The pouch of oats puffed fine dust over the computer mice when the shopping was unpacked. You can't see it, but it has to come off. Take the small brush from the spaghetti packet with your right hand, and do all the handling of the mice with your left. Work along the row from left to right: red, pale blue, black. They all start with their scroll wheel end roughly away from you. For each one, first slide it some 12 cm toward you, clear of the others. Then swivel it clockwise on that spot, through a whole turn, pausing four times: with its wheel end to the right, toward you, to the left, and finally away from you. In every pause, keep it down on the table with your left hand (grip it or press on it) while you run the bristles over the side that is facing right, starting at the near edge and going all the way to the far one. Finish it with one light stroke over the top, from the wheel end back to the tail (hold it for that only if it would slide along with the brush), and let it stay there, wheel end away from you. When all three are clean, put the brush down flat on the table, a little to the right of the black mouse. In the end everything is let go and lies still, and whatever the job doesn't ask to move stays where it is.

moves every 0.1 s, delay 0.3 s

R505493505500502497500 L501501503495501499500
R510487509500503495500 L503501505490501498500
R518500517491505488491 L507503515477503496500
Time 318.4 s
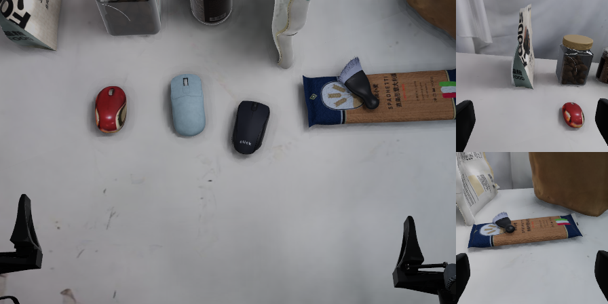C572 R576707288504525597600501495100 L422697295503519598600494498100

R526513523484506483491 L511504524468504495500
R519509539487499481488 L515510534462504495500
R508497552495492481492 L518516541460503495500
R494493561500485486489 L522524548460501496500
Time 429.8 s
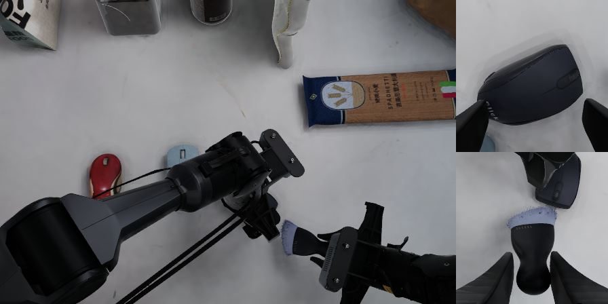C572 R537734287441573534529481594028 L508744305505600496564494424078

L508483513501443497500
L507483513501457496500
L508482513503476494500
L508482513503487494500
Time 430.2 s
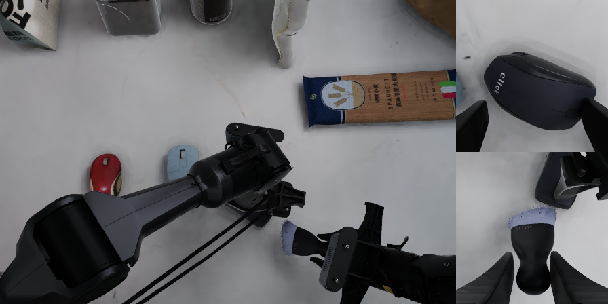C572 R537734287441573534529480594028 L507745306499600496600501494078

L507483513504494494500
L507483514504496495500
L507483514504497495500
L507482514504497495500
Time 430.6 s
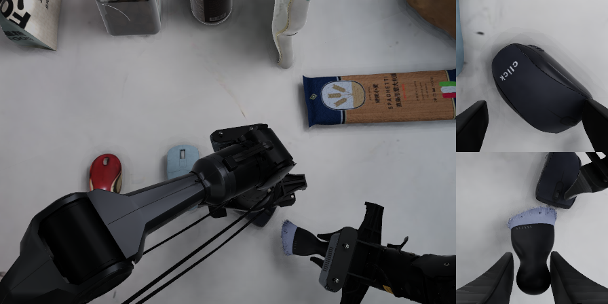C572 R537734287441573534529480594028 L507745305499600495598502519078

L505485511504498495500
L504488507503499496500
L503491504502499497500
L503495503
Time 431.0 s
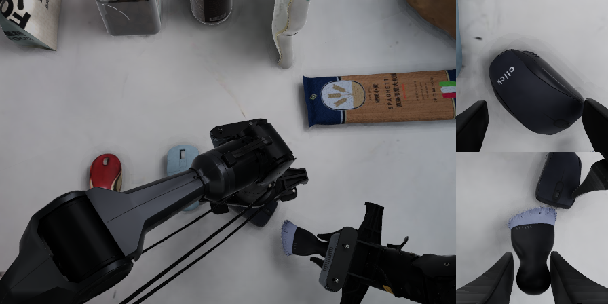C572 R537734287441573534529480594028 L508743307501600496598500522078

L502498502
L502499501
hold
hold
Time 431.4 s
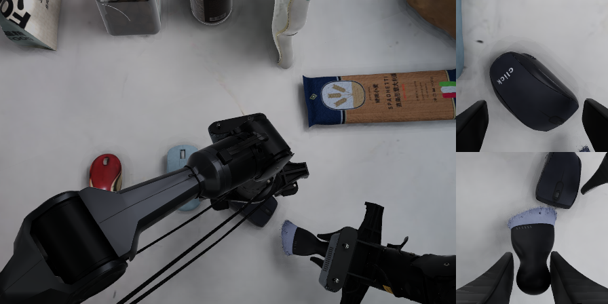C572 R537734287441573534529480594028 L508741308503600497597498523078

hold
L501500500500494500500
L500500500500487500500
L499500500500472500500
L499500499500460500500
L498501499500453500500
L498503499500451500500
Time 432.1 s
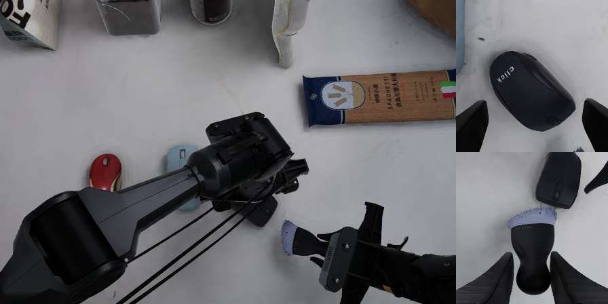C572 R537734287441573534529480594028 L509741309503600498595497532078

L497511498500462501500
L496519498499474501500
L496524498499487501500
L496528498499495502500
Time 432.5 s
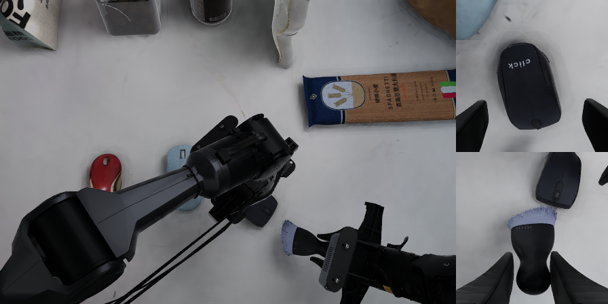C572 R537734287441573534529480594028 L508740309505600502568496573078

L496524497499498503500
L495518497498499503500
L495512497498500503483
L495509497498500503483
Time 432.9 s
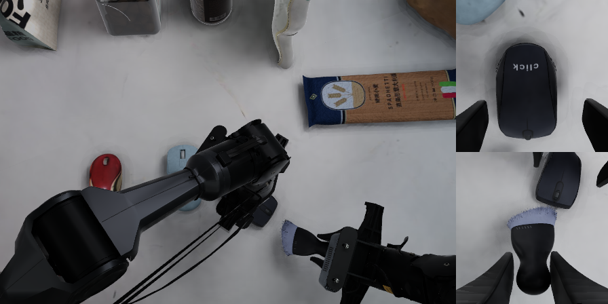C572 R537734287441573534529480594028 L509745309506600504555494584078

L495509497499501503491
L495509497
L495507497
L496505498
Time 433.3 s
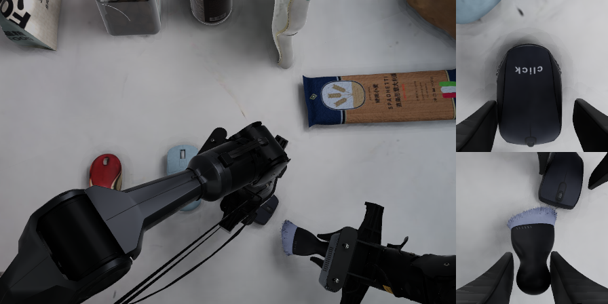C572 R537734287441573534529480594028 L509746309506600504554494584061

L498503499500500501484
L499501500500500500484
L499500501500500500492
L499500501500500500492
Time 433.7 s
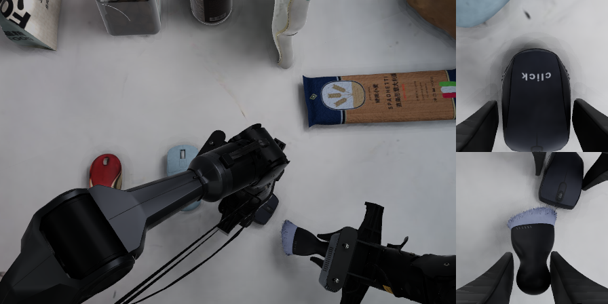C572 R537734287441573534529480594028 L508748308504600502554496584057

L499500500500500500492
L500499500500509500490
L500498500500518500490
L501499500500539500490
L502498500500555500490
L503499500500563500490
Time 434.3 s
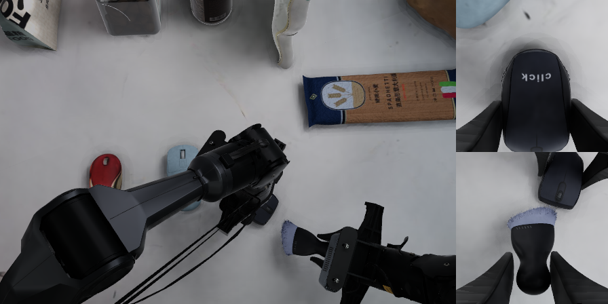C572 R537734287441573534529480594028 L508748308504600502557496582053

L503499501500564500490
L503499501500549500490
L502500501500534500490
L502500500500517500514
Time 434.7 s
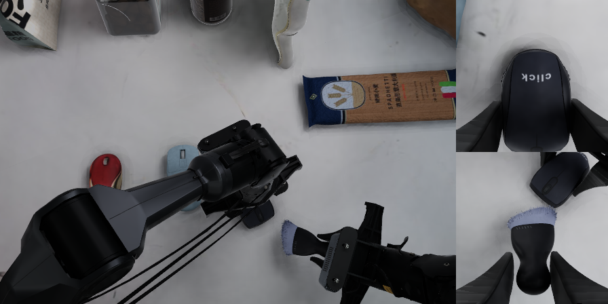C572 R537734287441573534529480594028 L508748309504600499592496539053

L502500500500508500512
L502490500500503500507
L502479500
L501473501500502497500
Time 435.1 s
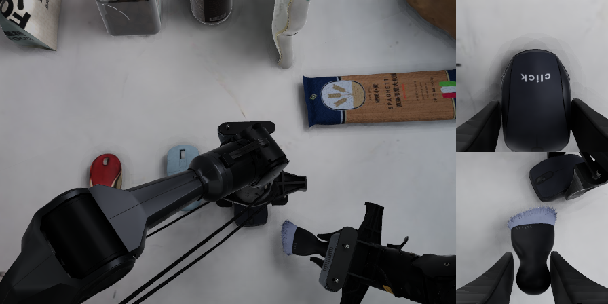C572 R537734287441573534529480594028 L509748309504600497600496503060

L500469502501502494500
L496475505501501481477
L490484506501501471477
L493493509502500468466
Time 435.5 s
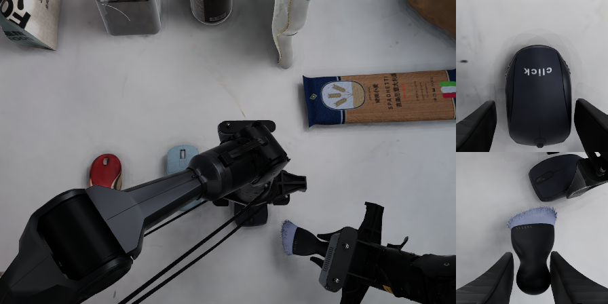C572 R537734287441573534529480594028 L509745309504600497600496502064

L497495511503500471476
L503500509503500481488
L506504505503501489500
L507503504503500495500
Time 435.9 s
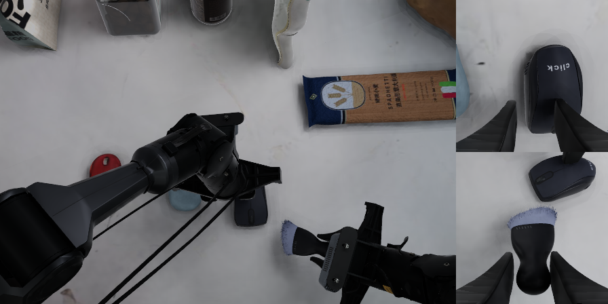C572 R537734287441573534529480594028 L503743310528596495596472502025

L506503503502500497500
L504502502
L503502500
L502502500
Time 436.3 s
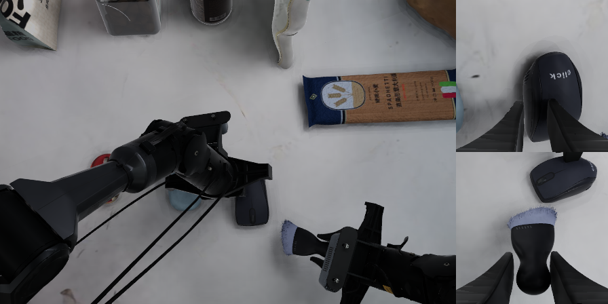C572 R537734287441573534529480594028 L504744311540592497592460502019

L502502500
L502502500
L502502500
L502502500
L501502499
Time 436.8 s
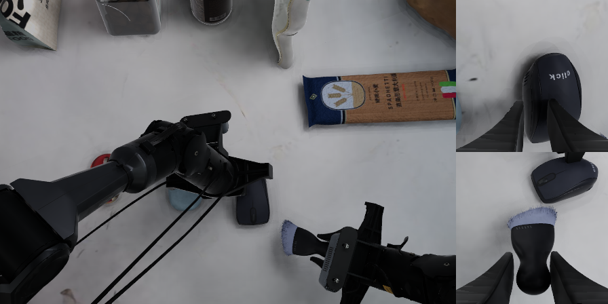C572 R537734287441573534529480594028 L504744312540591497592460501019

L500502499
L500502499
L500502499
hold
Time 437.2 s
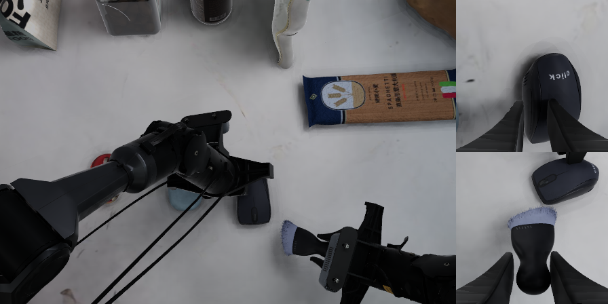C572 R537734287441573534529480594028 L505744312541591498591459501019

L500502499
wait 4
R495507503 L500502499
R489514506499500501490 L500503499
R486515509 L500503499
R485513511 L500503499
R488506510 L499503499
R491502509 L499502499
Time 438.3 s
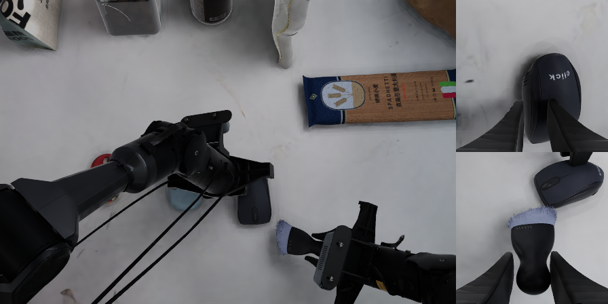C572 R534736287440573532529482594028 L505744312541591498591459501019

R497500510 L499502499
R500499512 L499502499
R502498515 L499502499
R502498519 L499502499
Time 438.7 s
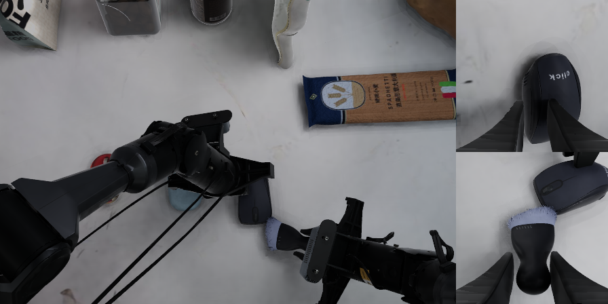C572 R531740290441574532529482594028 L505744312542591498591458501019

R501497521 L499502499
R499496521 L499502499
R497496521 L499502499
R495496522 L499502499
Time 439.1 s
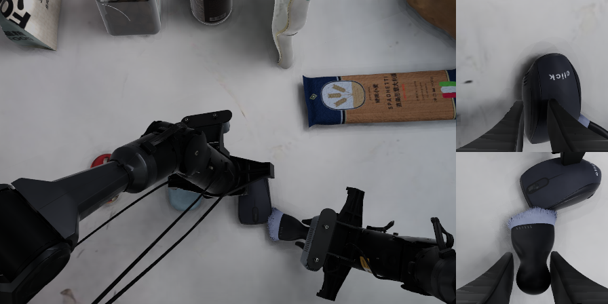C572 R532740294442575532528481594028 L505744312542591498591458501019

R494495522 L499502499
R494495522 L499502499
R493496522 L499502499
R493496523 L499502499
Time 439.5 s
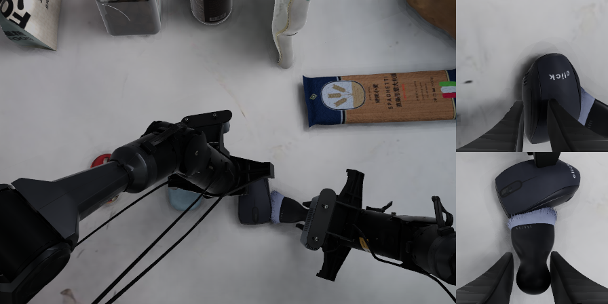C572 R532740301442575533529481594028 L505744312542591498591458501019

R492495523 L499502499
R492495523 L499502499
R492495520 L499502499
R493496516 L499502499
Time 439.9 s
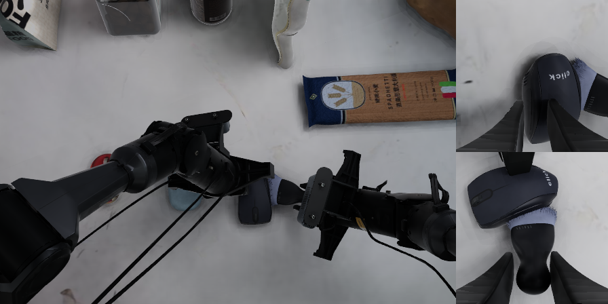C572 R532740309442575533529481594028 L505744312542591498591458501019

R492496513 L499502499
R490496512 L499502499
R488496512 L499502499
R486497511 L499502499
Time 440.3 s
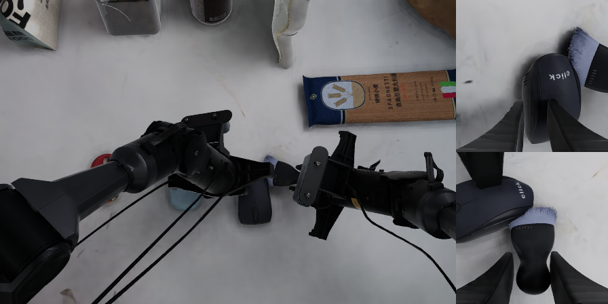C572 R530740316442574533529481594028 L505744312542591498591458501019

R494497512 L498498499
R503498514 L497493499
R513494502 L494481499
R519489491 L492470498
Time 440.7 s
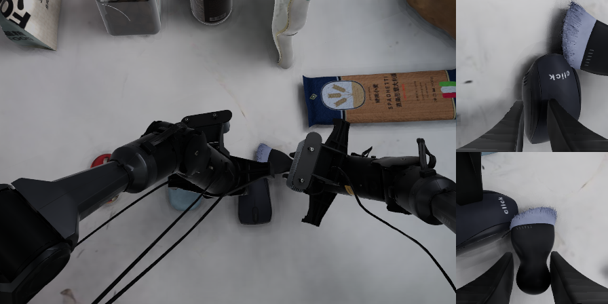C572 R528739321441574534530481594028 L505744312542591498591458501019

R523485470 L493470499
R525483453 L497471502
R522486442 L503478503506498504500
R518488439 L508481503510496509500
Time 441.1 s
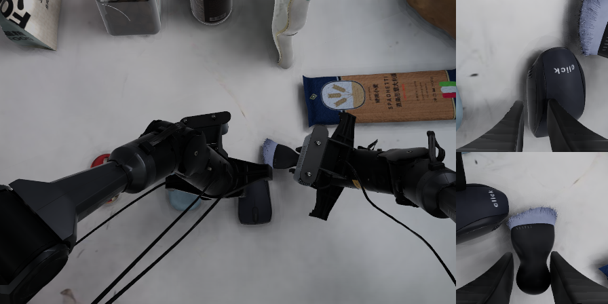C572 R531738321441574533529481594028 L503743310539592496592461501019

R512492439 L514484501516496516529
R508495440 L517486500519495520530
R500500452 L516489500519496521540
R494504464 L512490500518496521532
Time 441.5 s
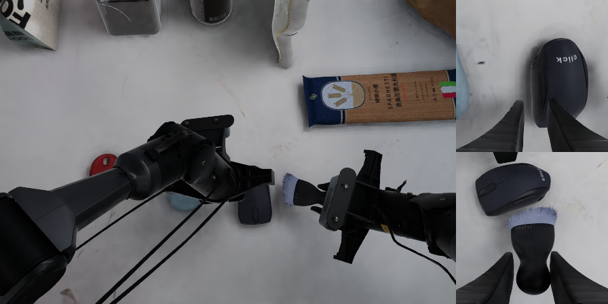C572 R538734303441574533529481594028 L503742309531595500595469501025

R493503480 L507488504514496514518
R498501492 L504485506509496507500
R501500498 L502483507506496501500
R501500498 L501483508504497499500
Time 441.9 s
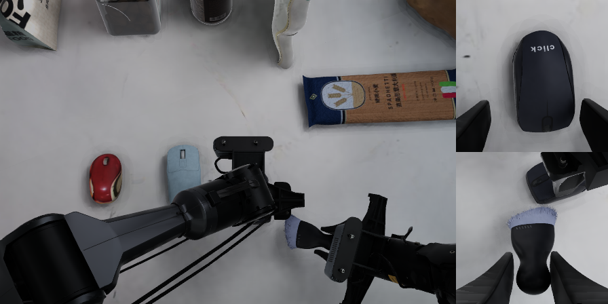C572 R538734289440573532528482594028 L509743306508598518600493497075

R501500498 L501483508503498498500
R501500498 L501483507503498498500
R501500498 L501483507503498498500
L501485507503498498500
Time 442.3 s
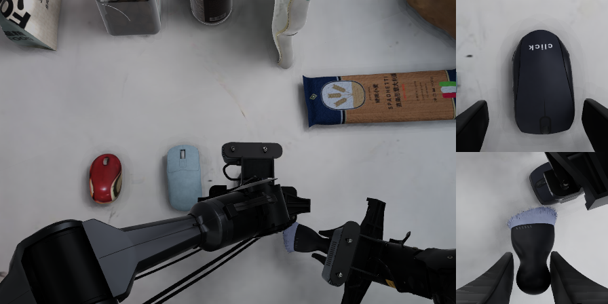C572 R537734288440573532529482594028 L509743306502597522600498498077

L502487505502499498500
L501491503
L500496501
hold
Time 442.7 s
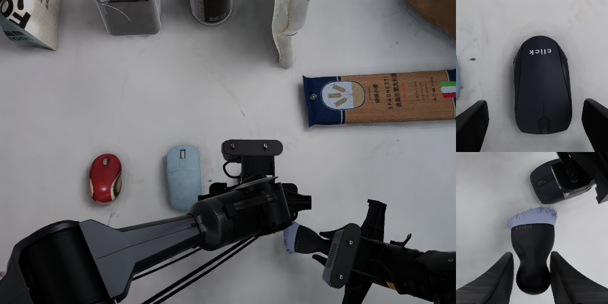C572 R538734287440573533529482594028 L509741307502597524600498499077

hold
hold
L502503503500498500500
L503506506500496500500
